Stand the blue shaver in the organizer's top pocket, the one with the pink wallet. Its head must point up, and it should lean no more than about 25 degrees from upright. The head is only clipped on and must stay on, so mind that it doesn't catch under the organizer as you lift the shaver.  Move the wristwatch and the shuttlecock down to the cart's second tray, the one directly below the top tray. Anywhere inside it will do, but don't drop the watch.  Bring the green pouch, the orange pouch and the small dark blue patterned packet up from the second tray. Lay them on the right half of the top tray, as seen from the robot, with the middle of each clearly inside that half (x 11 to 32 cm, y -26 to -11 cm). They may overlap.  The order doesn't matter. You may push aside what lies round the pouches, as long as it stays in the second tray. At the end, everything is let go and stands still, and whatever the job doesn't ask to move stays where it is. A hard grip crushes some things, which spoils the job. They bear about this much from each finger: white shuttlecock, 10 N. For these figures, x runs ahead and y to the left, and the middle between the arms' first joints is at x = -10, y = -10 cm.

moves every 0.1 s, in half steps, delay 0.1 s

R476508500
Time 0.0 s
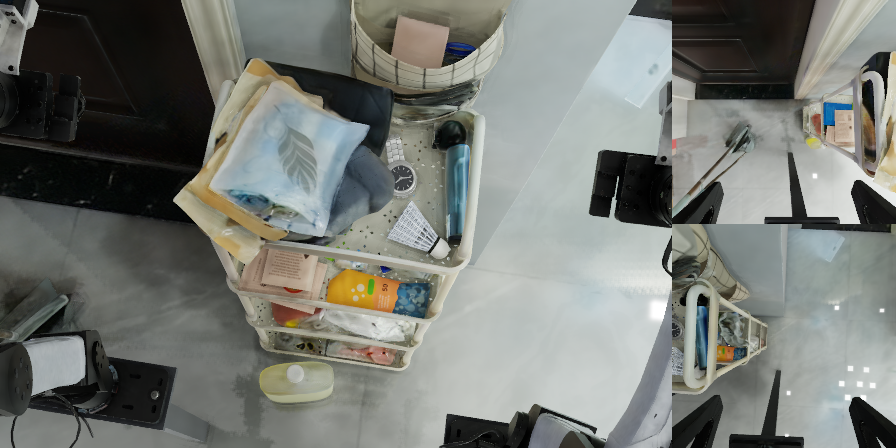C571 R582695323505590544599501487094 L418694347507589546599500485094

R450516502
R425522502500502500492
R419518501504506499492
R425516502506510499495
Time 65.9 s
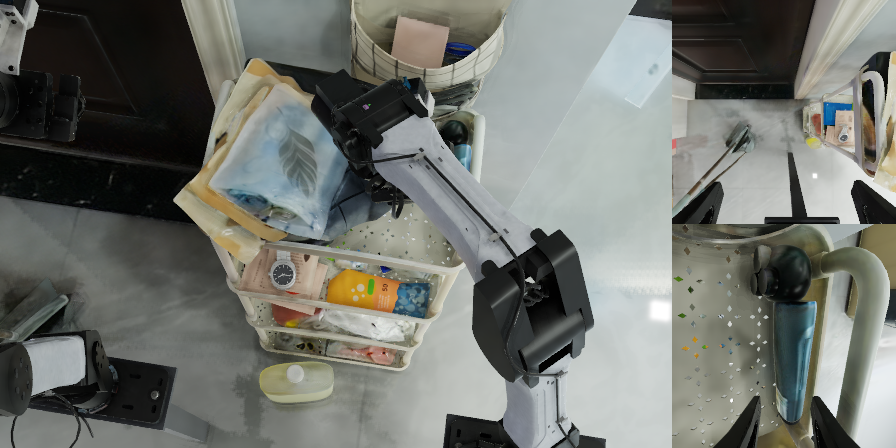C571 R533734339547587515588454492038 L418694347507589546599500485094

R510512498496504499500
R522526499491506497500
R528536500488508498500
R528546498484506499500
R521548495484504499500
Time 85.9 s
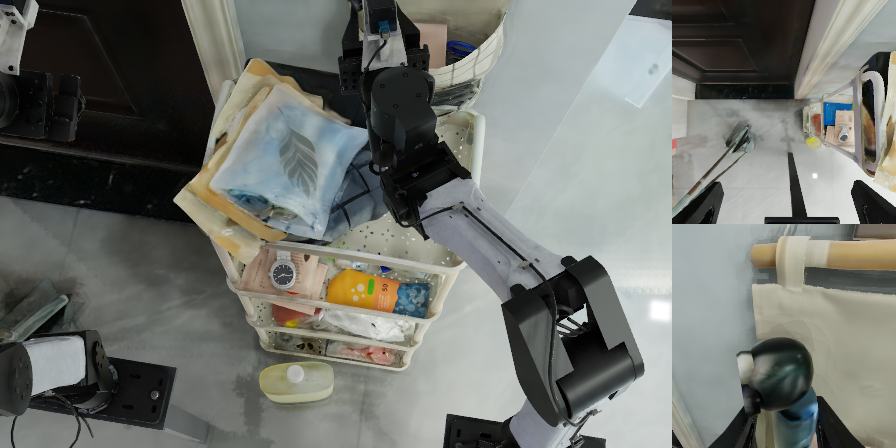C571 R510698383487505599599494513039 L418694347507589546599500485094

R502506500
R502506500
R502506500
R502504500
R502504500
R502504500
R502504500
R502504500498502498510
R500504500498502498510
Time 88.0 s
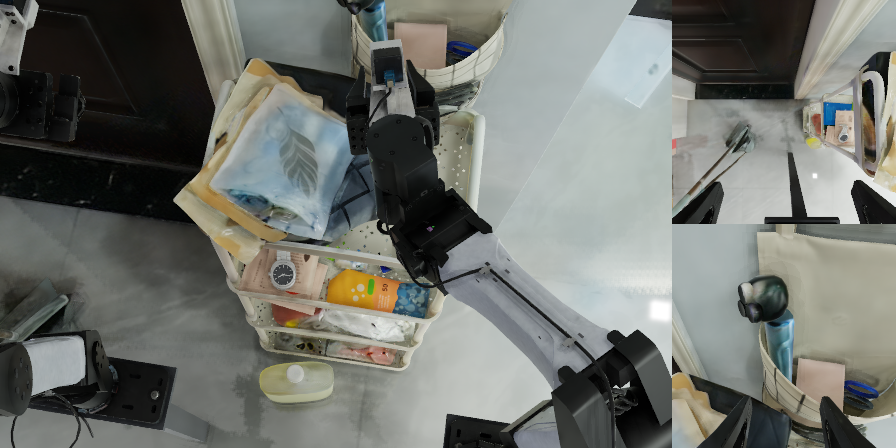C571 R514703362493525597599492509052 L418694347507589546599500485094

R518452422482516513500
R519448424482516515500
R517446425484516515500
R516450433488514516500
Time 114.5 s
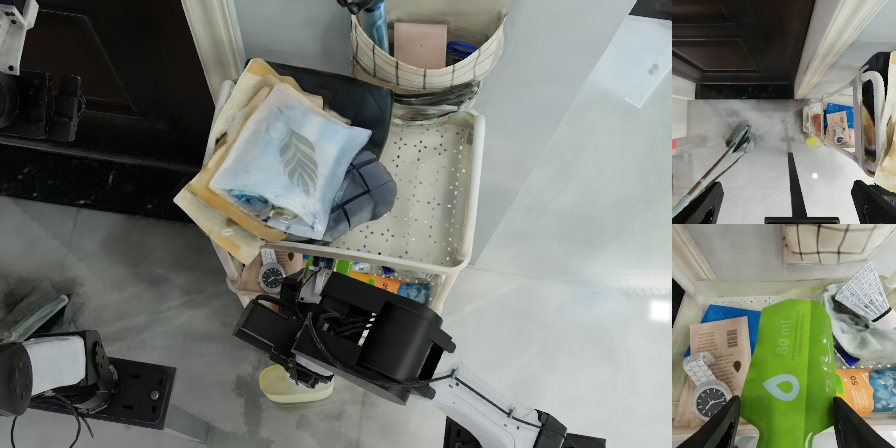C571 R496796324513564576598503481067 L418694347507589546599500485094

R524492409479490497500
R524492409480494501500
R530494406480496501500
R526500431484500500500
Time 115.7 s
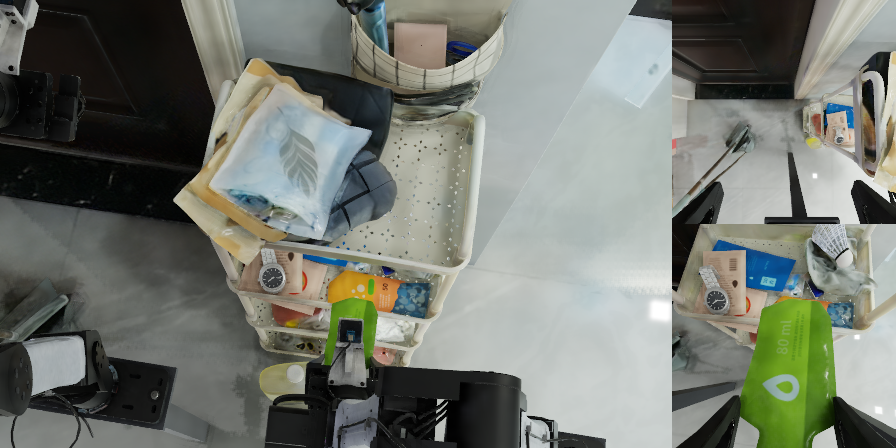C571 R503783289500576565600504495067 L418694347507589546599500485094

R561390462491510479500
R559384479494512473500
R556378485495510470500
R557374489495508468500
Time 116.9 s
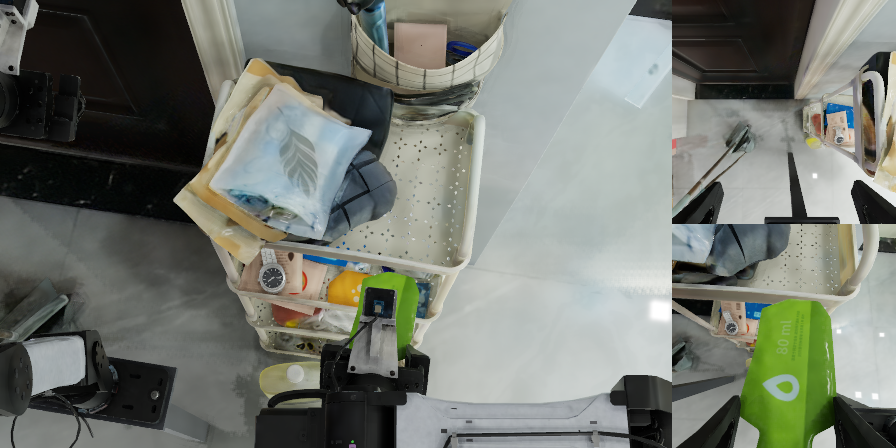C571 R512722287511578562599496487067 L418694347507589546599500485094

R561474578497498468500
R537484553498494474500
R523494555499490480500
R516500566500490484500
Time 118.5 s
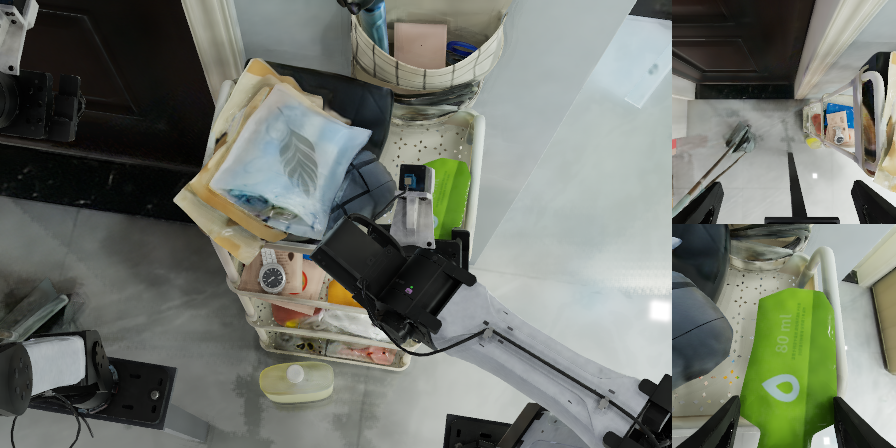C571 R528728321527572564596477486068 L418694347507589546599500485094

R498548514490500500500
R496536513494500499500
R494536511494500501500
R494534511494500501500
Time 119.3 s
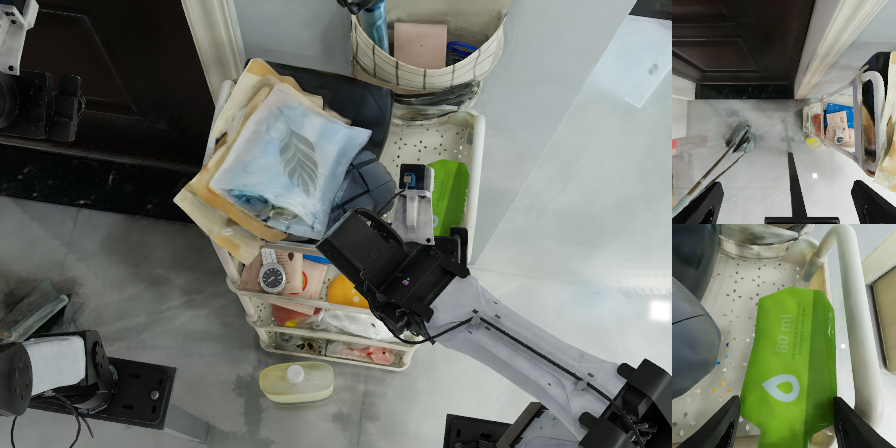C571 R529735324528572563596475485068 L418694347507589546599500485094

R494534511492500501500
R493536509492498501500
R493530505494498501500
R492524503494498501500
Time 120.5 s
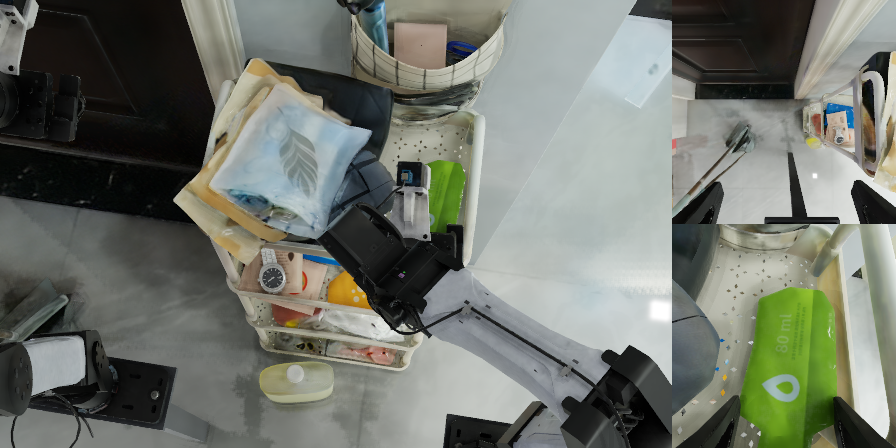C571 R529740326528574561596476486068 L418694347507589546599500485094

hold
hold
hold
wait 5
R500502498500500498514
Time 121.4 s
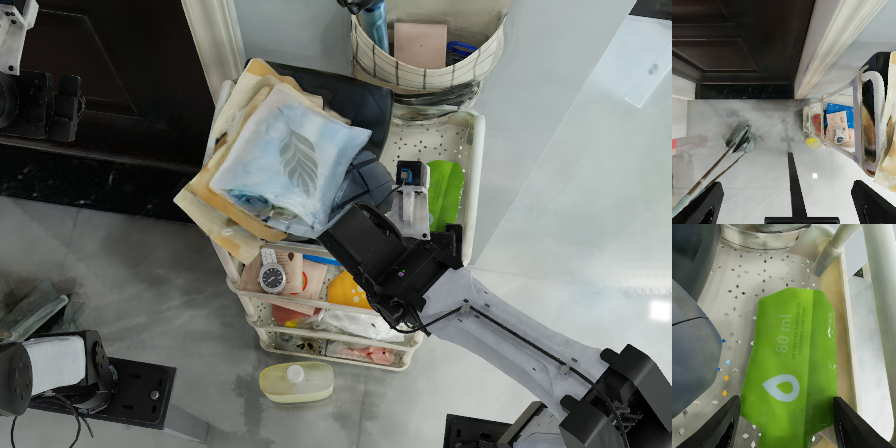C571 R528740327527574561596476486068 L418694347507589546599500485094

R500500498500500500508
hold
R506502497
R506500497
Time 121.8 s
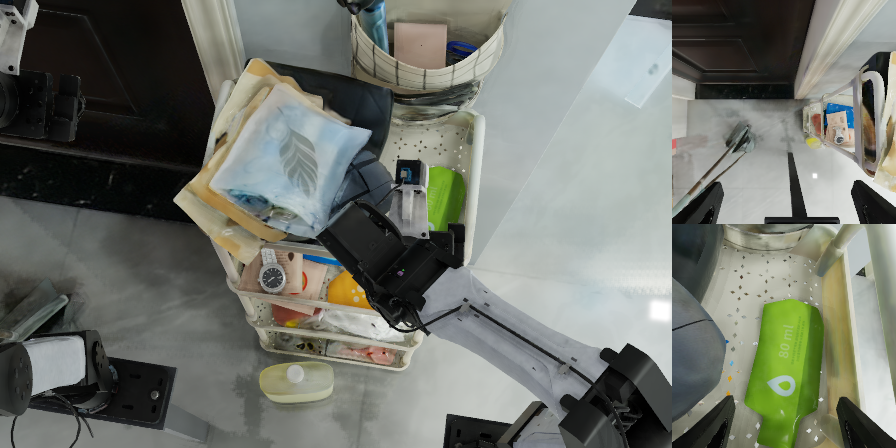C571 R528740327526575561596477486076 L418694347507589546599500485094

R506500497
R506502497
R504488489
R503474481
R502460475
R501450469
R499430470
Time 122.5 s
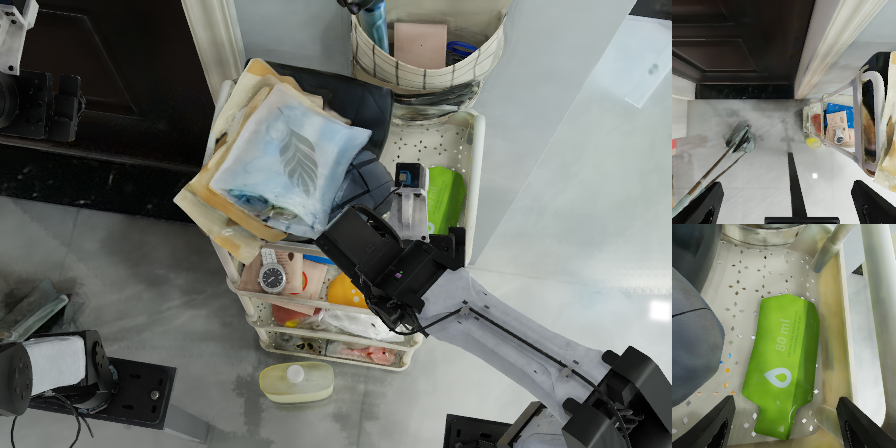C571 R528739324528575559596475487076 L418694347507589546599500485094

R496412474507502503500
R492398463505498507500
R488394449503494508500
R483420430499486508500
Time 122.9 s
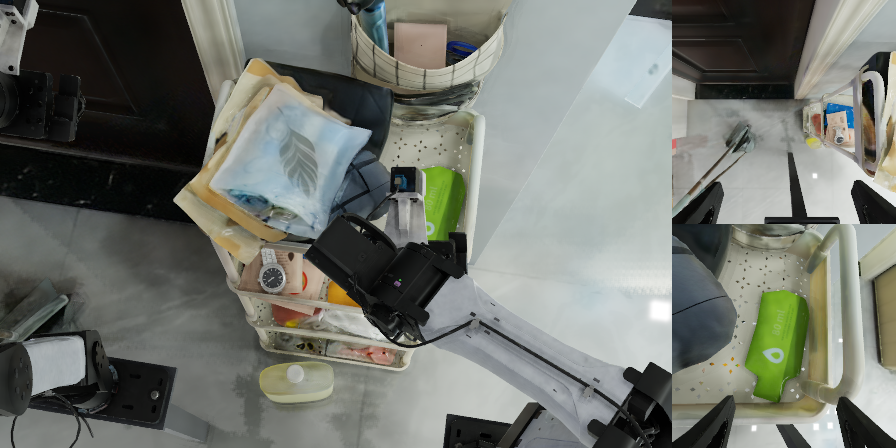C571 R526729319527577559596473491076 L418694347507589546599500485094

R481450418493482509500
R480476412489480510500
R487482441493488509500
R483500446493484507495
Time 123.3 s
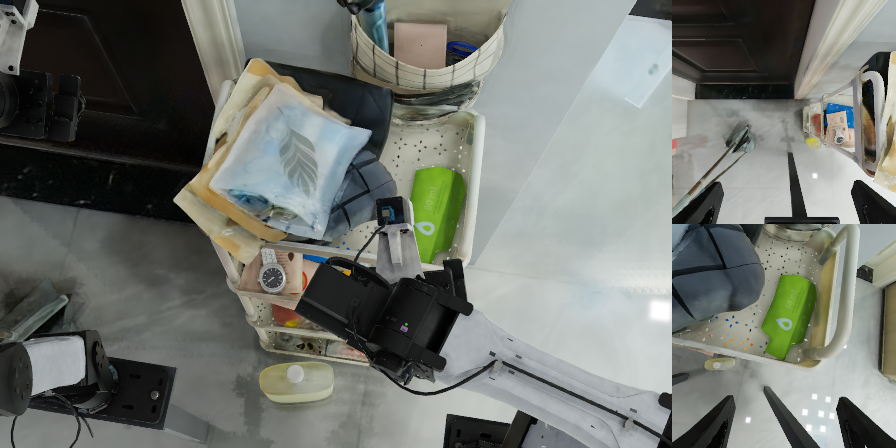C571 R523722306519579558596474505076 L418694347507589546599500485094

R477514445493478505495
R476518447493478505500
R478538461494476499491
R480556477497478494494
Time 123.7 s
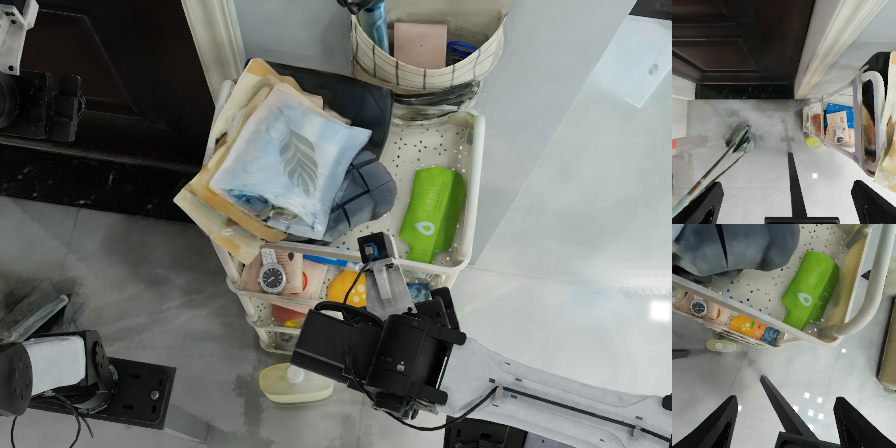C571 R520726297514582555594472518070 L418694347507589546599500485094

R479558485499478494494
R469564493501474494489
R461568498501470494494
R462566500501472494495
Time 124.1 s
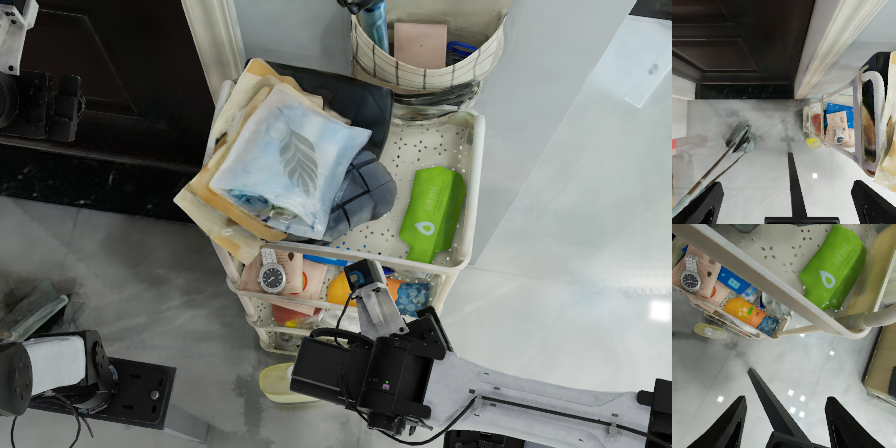C571 R520737294516583553588464530057 L418694347507589546599500485094

R460568500503470491489
R456570501503468491494
R460566502503470493494
R460568504503470493489
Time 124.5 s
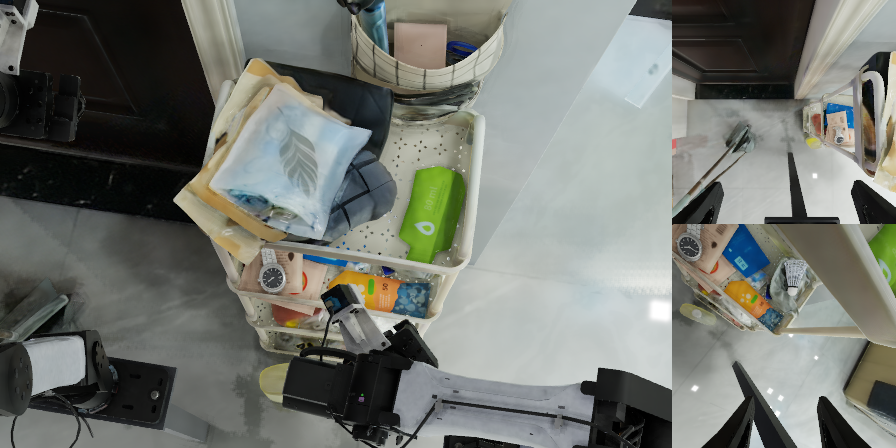C571 R518750292518583553578455544048 L418694347507589546599500485094

R456568505505468493494
R456562505505470493495
R458566505505468493489
R457568507505468493494
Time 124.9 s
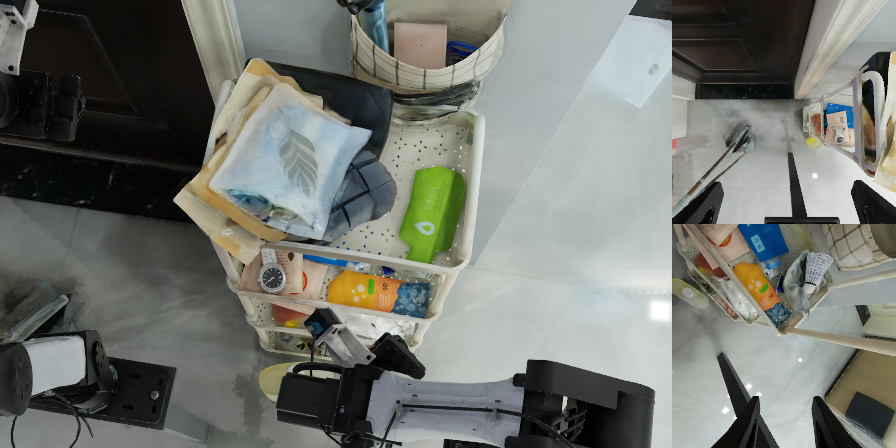C571 R516763290519583553565449556037 L418694347507589546599500485094

R459562508507470493494
R462564518507470491488
R466566530507468491494
R471558533507472491495
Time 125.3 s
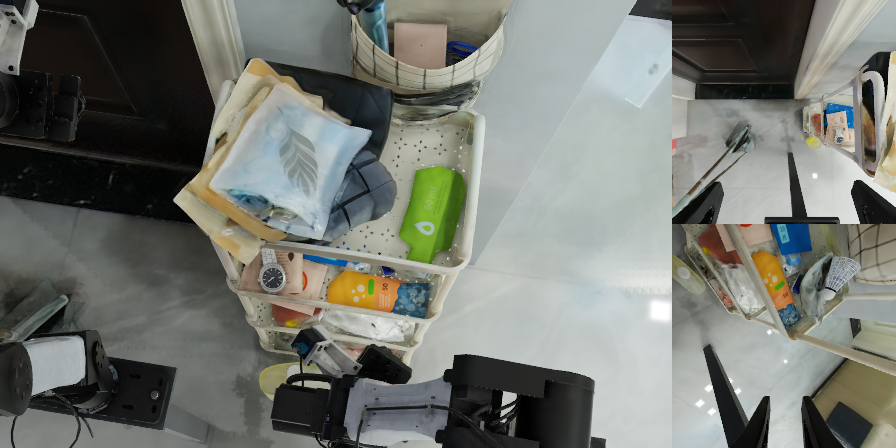C571 R515775290520582554550444566023 L418694347507589546599500485094

R481554547506472489488
R486550563508474489494
R491552572508474487494
R498552577508476485493
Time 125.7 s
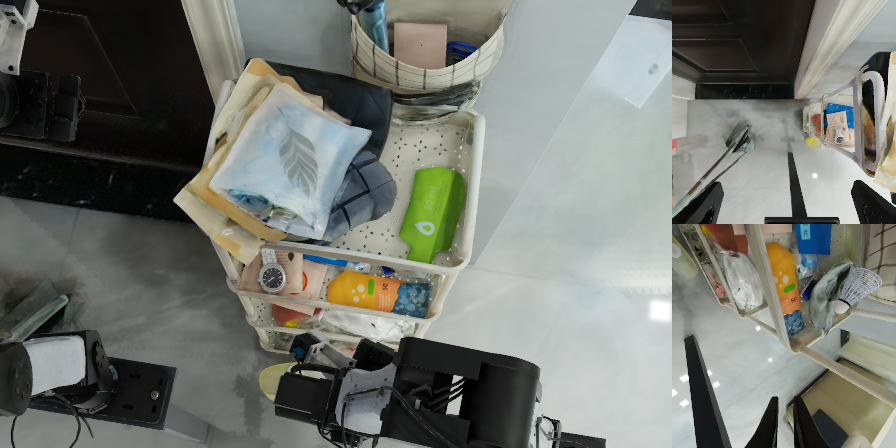C571 R516786295523581554535441573013 L418694347507589546599500485094

R497548582508476487495
R499544585510476486500
R492528568511480492500
R500528563513484494495
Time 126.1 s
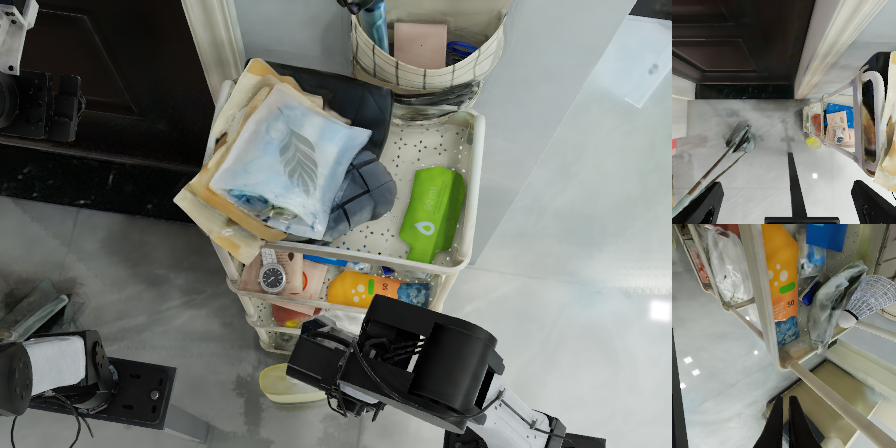C571 R520796304528579554521440577006 L418694347507589546599500485094

R506532566514488496495
R521542572515492492500
R517530560513494494500
R513526559516496498500
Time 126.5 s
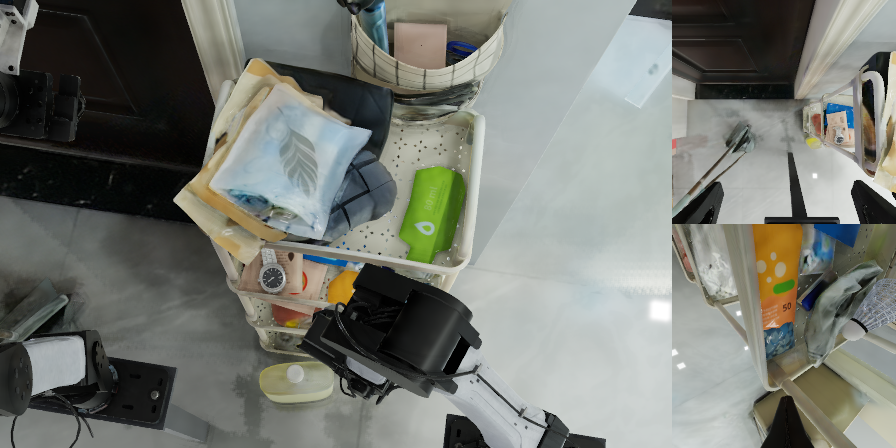C571 R526804311531577555514438578000 L418694347507589546599500485094

R507520558518498501500
R511524557518500501500
R513520555518502501500
R504514550519500503500
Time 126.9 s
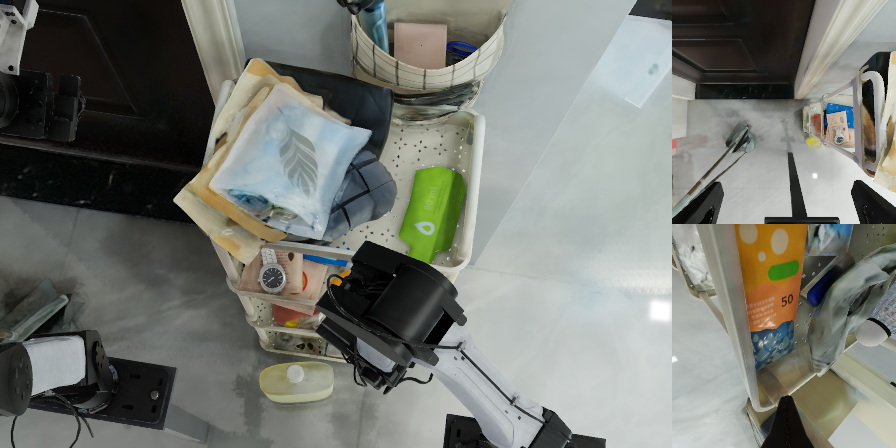C571 R531810315535575556511437577000 L418694347507589546599500485094

R493502544517500505500
R494500539517500503500
R496498537515500504500
R499502535514502502500
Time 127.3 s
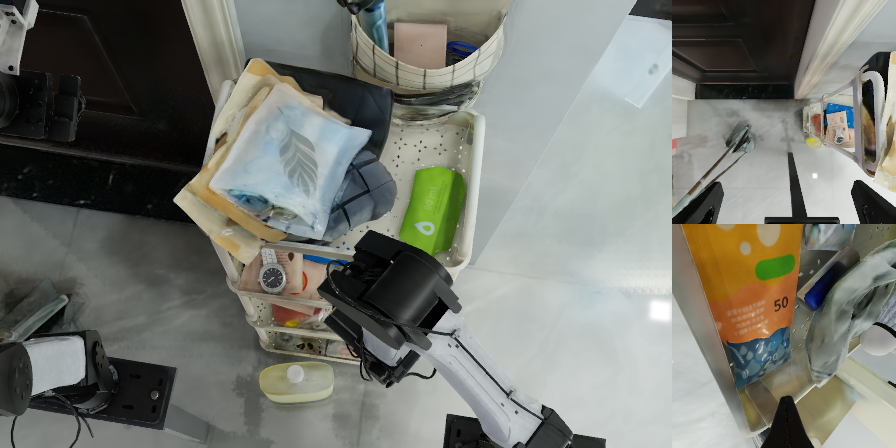C571 R533813319535574558510435576000 L418694347507589546599500485094

R503502530512502502500
R501502530512502502500
R501502530512502502500
R501500530512502502500
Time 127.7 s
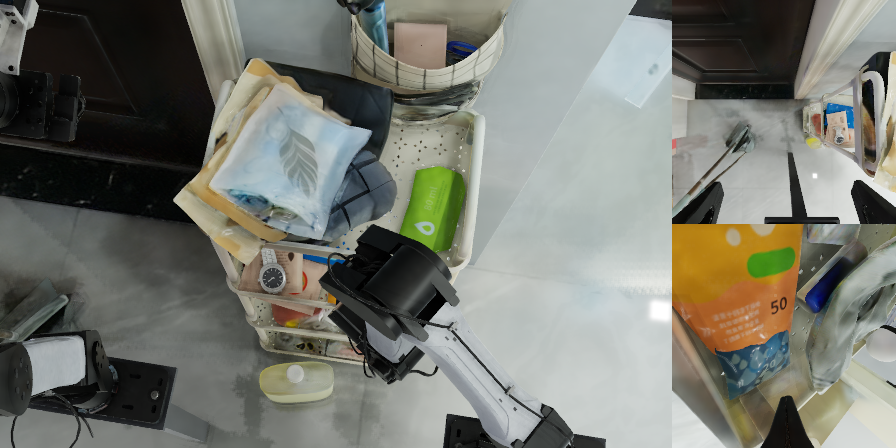C571 R534814321535573559510435575000 L418694347507589546599500485094

R498496527512502502500
R495492523513502504500
R493490521513502504500
R493492519513504504500
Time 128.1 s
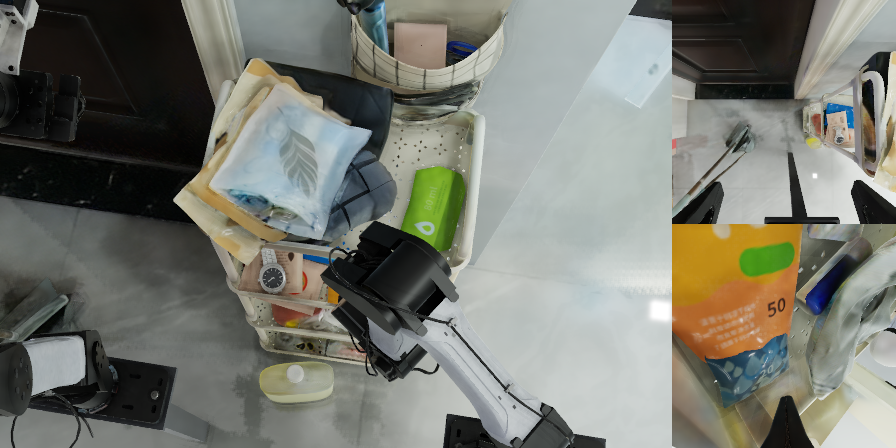C571 R535815322535572559509434575000 L418694347507589546599500485094

R495492517510504502500
R497492517510504502500
R496492515509504503500
R498494510507502503500
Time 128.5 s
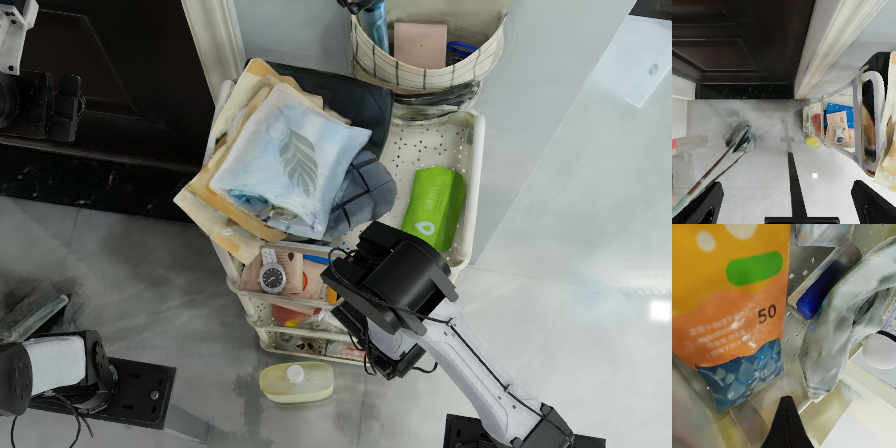C571 R534815323535571561510432573000 L418694347507589546599500485094

R499498506
hold
hold
hold
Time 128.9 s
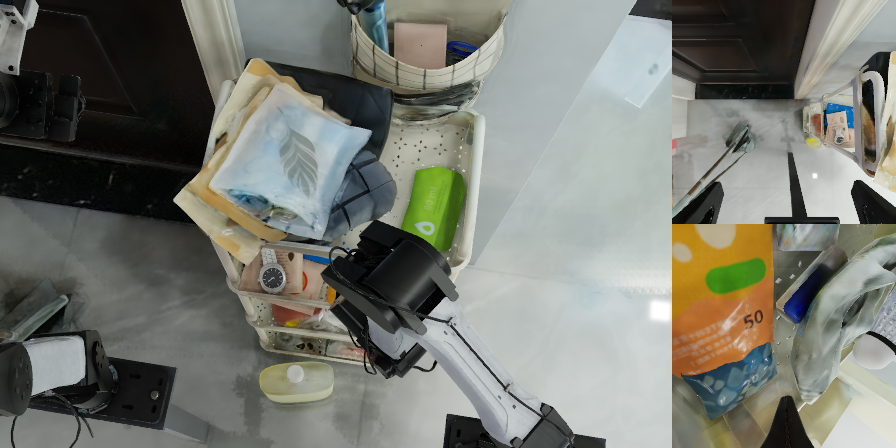C571 R534814324535570563511431571000 L418694347507589546599500485094

hold
R504512499494502501500
R508524499488506502500
R506522497488504502500
R503528491485502504500
R502528486485500504500
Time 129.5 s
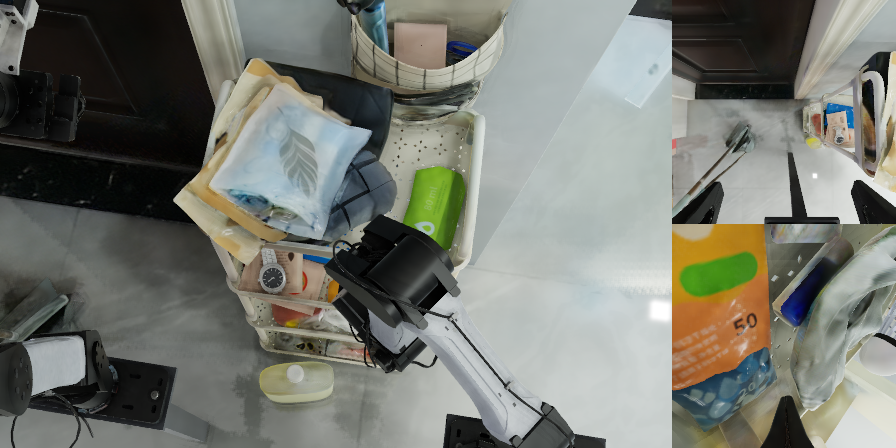C571 R535816326537571561514431572000 L418694347507589546599500485094

R502532486483502505500
R500528488485500504500
R500526486485500504500
R500526484486498502500
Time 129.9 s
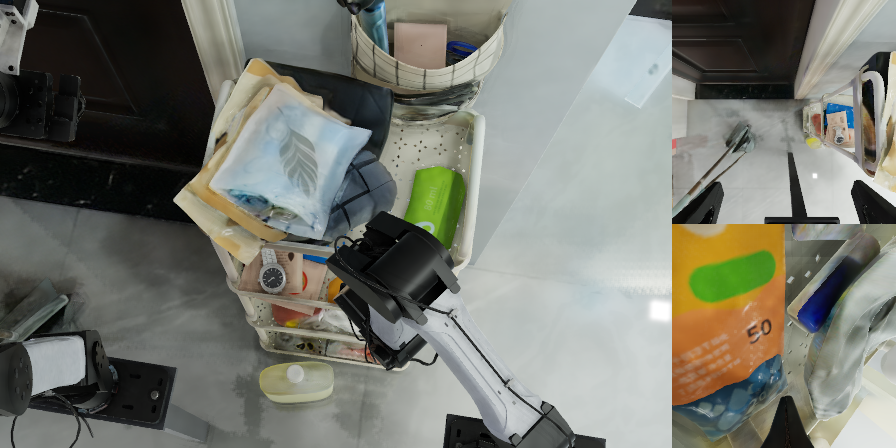C571 R536819325536573557516435574000 L418694347507589546599500485094

R501528480486498502500
R501524482488498500500
R501518482488498502500
R501518482488498502500
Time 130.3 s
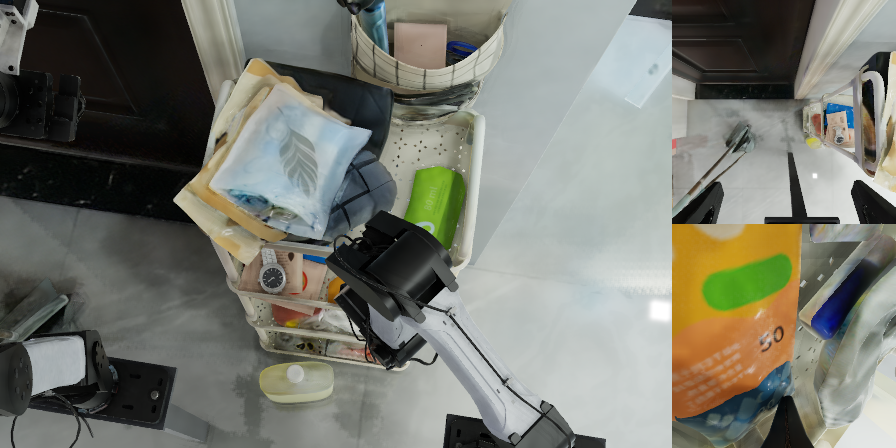C571 R536821325536574556516436575000 L418694347507589546599500485094

R501518482488498502500
R501516482488498502500
R501516482488498502500
R501516484490498502500
R500514486490498502500
R500514486490498502500
R500514486490498502500
R500512486492498501500
R500512486492498501500
R500512486492498501500
R500512488492498501500
R500512488492498501500
R500512488492498501500
R500512488492498501500
R500512488492498501500
R491510491493496505500
R481508495491492509500
R469508499492488513500
R458506503493486519500
R446506506492484524500
R437504510488482528500
R427504509487482530500
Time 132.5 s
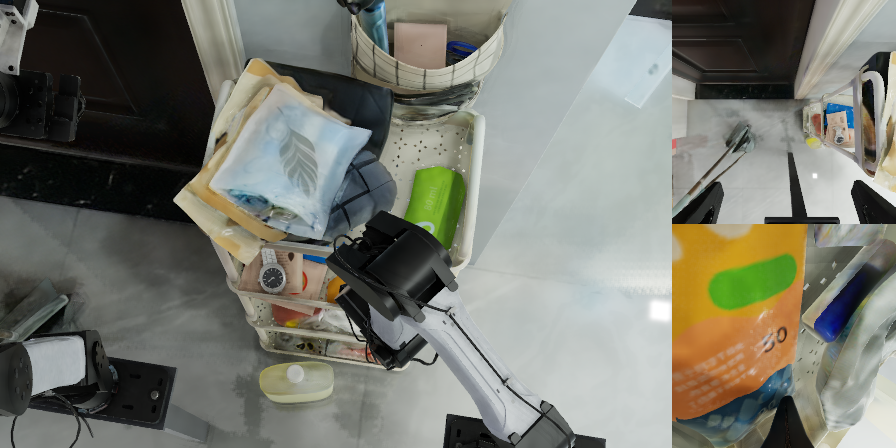C571 R535821325534575556516436576000 L418694347507589546599500485094

R420502508485482531500
R416502509483482531500
R415502511482484529500
R411500512482484529500
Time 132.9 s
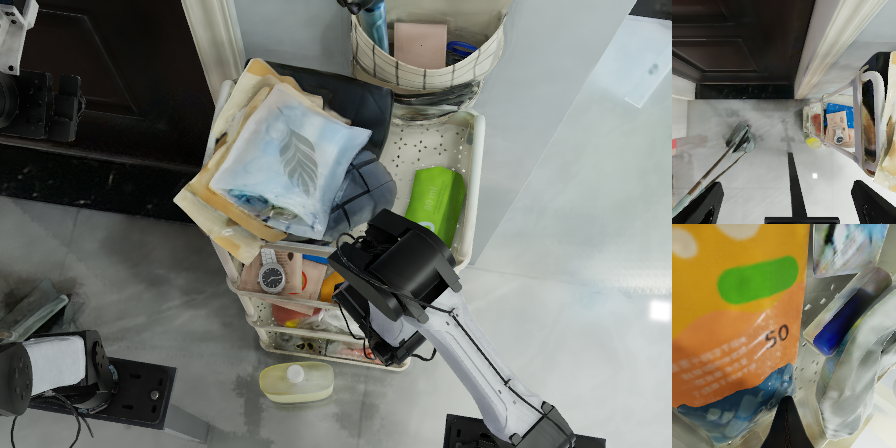C571 R532821325530579554516440578000 L418694347507589546599500485094

R405500513483484531500
R399500516485482533500
R393500517485482535500
R387502518487482534500
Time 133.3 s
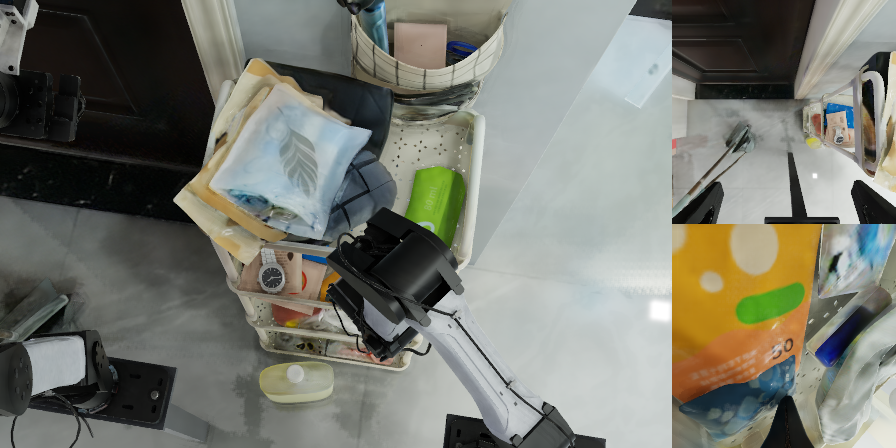C571 R530821325530581550514444582000 L418694347507589546599500485094

R381502519487482536500
R387502518490484538500
R391502517490484540500
R500500500500500500500
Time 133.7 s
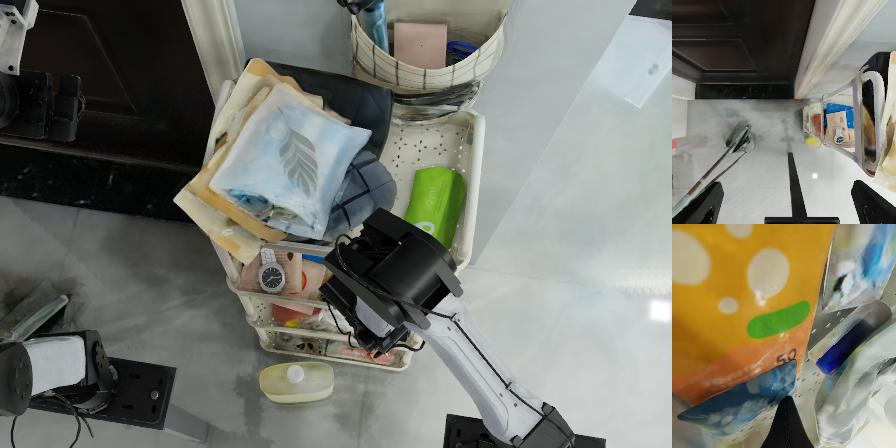C571 R528821325531582548512446583000 L418694347507589546599500485094

R500500500
hold
R494500499
R496488503500498502500
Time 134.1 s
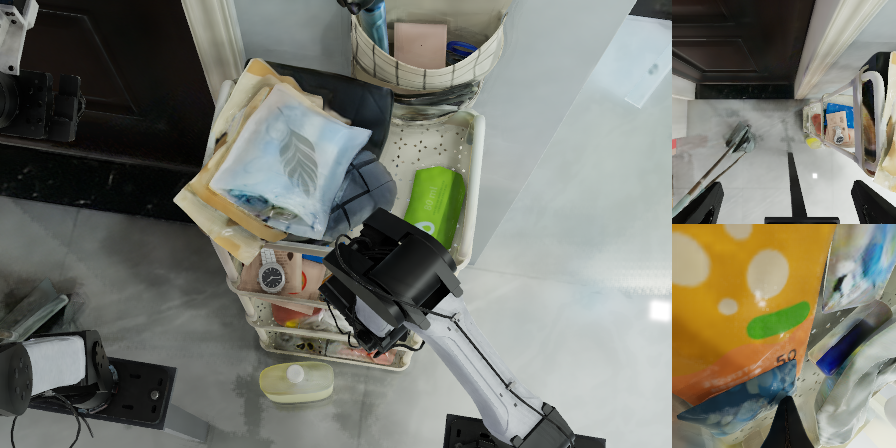C571 R528821325531582548512446583000 L418694347507589546599500485094

R499476504
R489460508507496509500
R476446516515494516500
R469438523521492519500
R458430543531492519500
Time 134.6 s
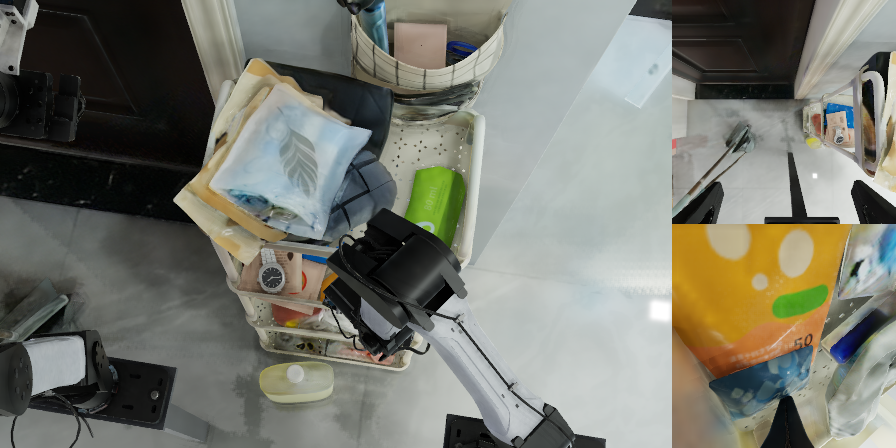C571 R529820322528585545514450585000 L418694347507589546599500485094

R460434553532494513500
R464440554532496509500
R468444556530498508500
R468444556531498505500
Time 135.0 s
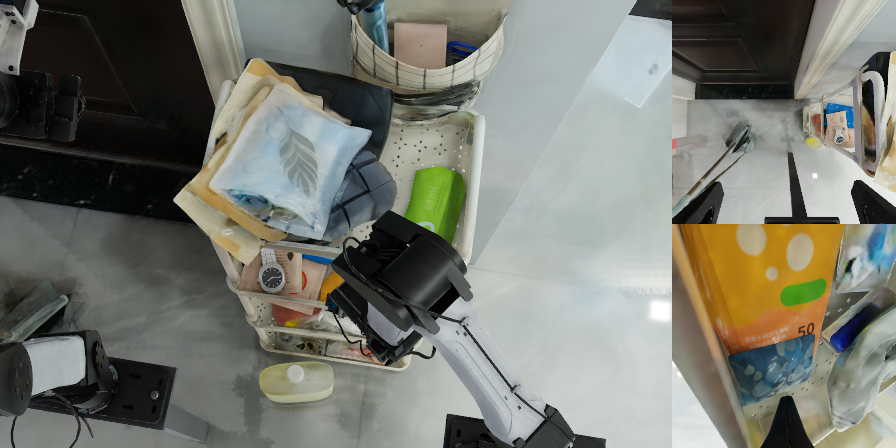C571 R528819320524586545514451586000 L418694347507589546599500485094

R470444553529498506500
R472444553529500504500
R477448550529500504500
R487462536522502499500
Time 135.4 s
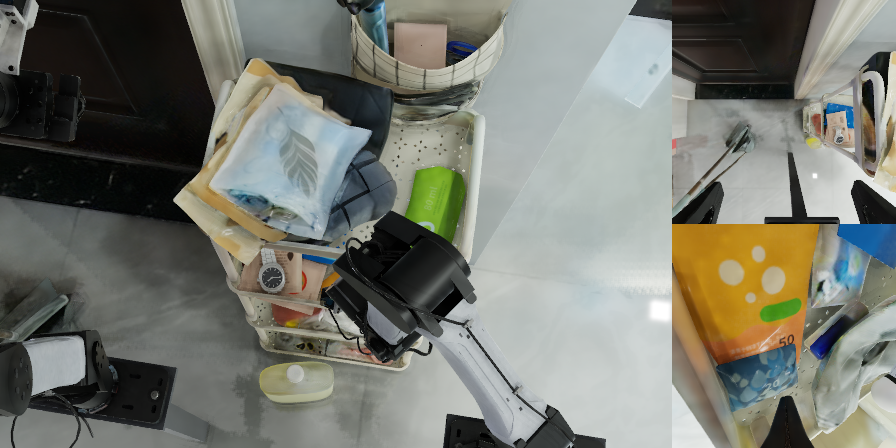C571 R525815324520584550515447584000 L418694347507589546599500485094

R501478522515502496500
R509490509507502495500
R507496505
R504498501
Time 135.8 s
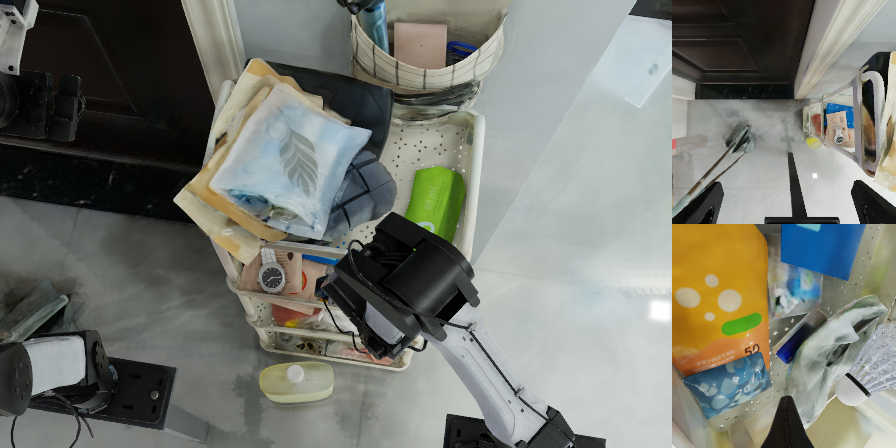C571 R524812327520580556515441579000 L418694347507589546599500485094

hold
hold
hold
R515508496503504493500
R529512491506508489500
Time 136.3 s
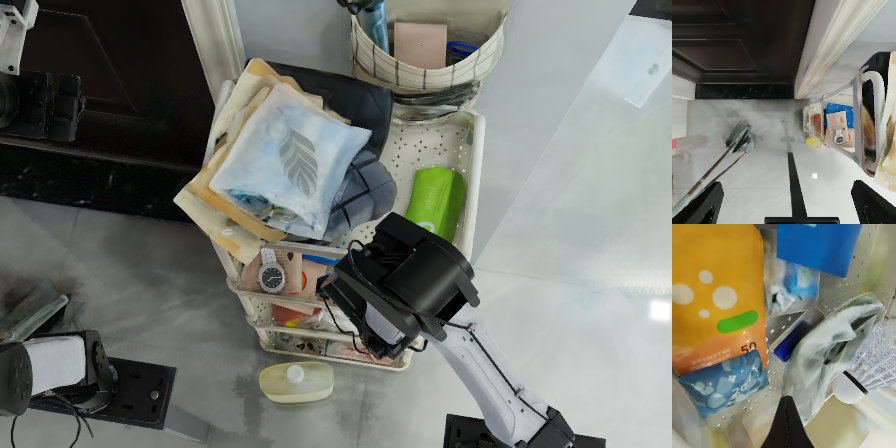C571 R524812327521579557514440579000 L418694347507589546599500485094

R546522487511514482500
R561532478512518476500
R565536474510518474500
R555528479511516478500
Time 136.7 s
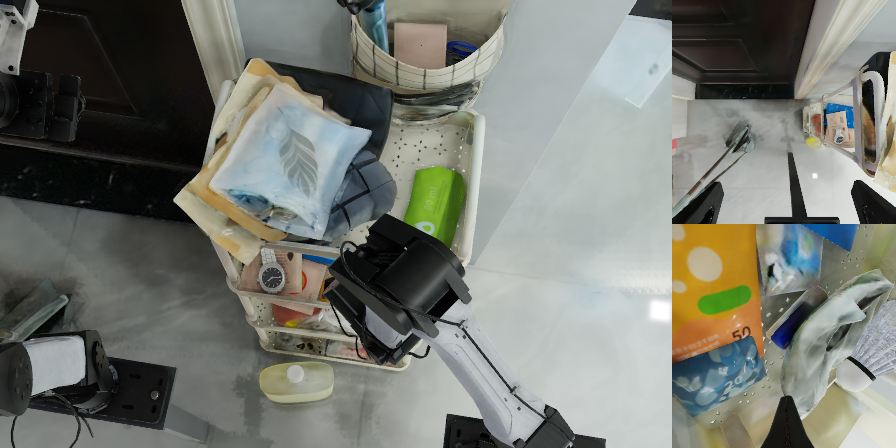C571 R530813326530574560513435575000 L418694347507589546599500485094

R533516491510512488500
R517512495509508493500
R510522496498506500500
R509536495489504506500
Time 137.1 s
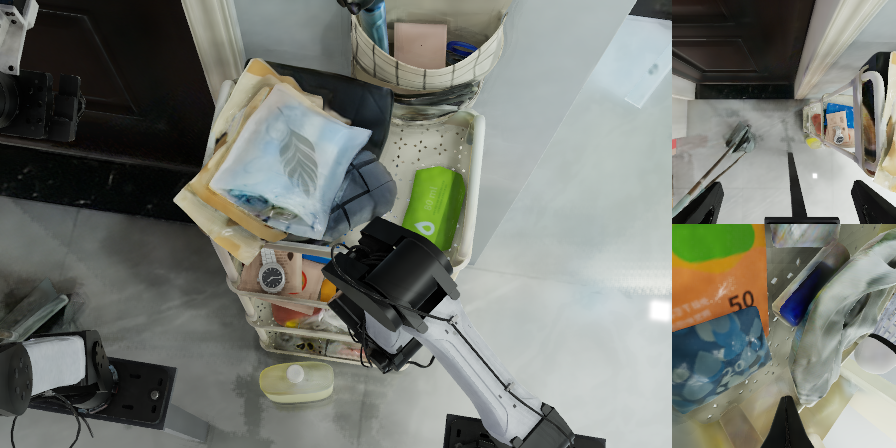C571 R534815325538570561512431571000 L418694347507589546599500485094

R511546490487504506500
R510552486485502504500
R510546484486500502500
R506534485488500502500
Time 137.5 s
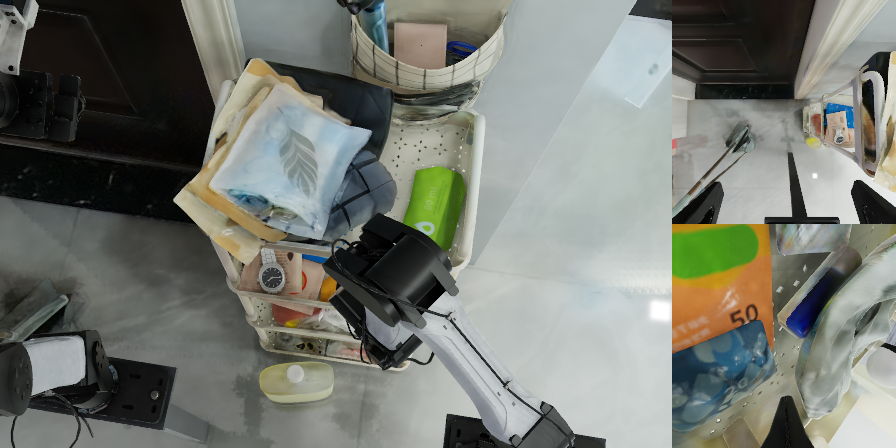C571 R534818326537572559515433572000 L418694347507589546599500485094

R498526488489496506500
R490524489485492510500
R483522493486490512500
R479520495486490514500
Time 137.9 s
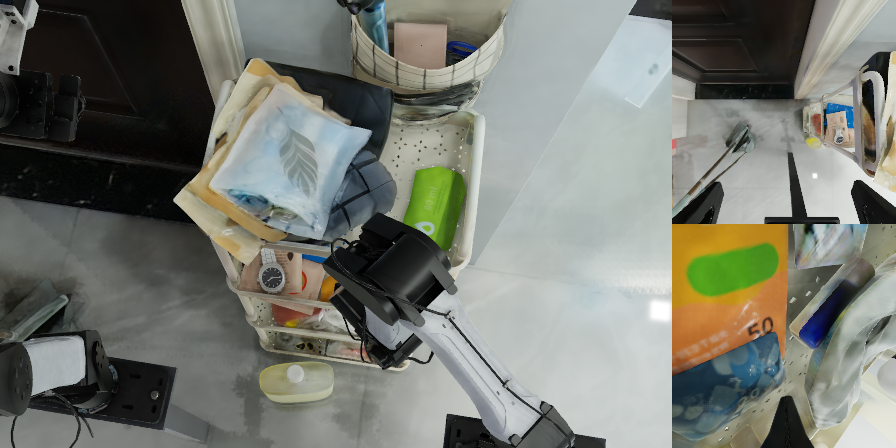C571 R533820326534574558515435575000 L418694347507589546599500485094

R481516495488492512500
R481512497490494512500
R480508499490494512500
R476506500490494512500
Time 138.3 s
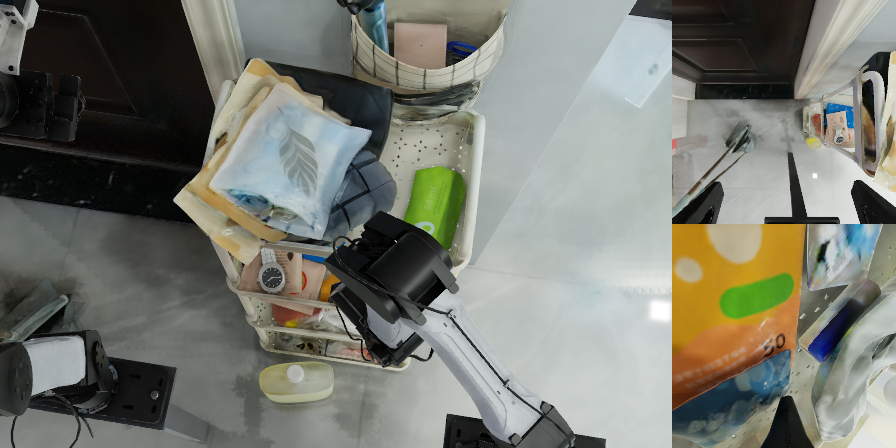C571 R531821326529577556515438577000 L418694347507589546599500485094

R476504500490494512500
R477504497489496510500
R479504495487496510500
R483506495489496508500
